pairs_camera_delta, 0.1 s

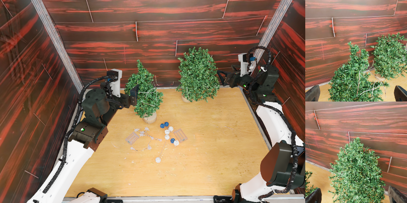R 347 -150 776, -48 -60 64, 88 -34 34, 90. L -103 -68 648, 35 -69 63, 94 25 -24, 91. Camera 879, -3 -65 -76

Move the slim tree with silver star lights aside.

R: position x=-2 y=-3 z=+1 rotation rx=-0.2 ry=-0.5 rz=-0.4 grip=+1 | L: rotation rx=+0.1 ry=+0.1 rz=+0.0
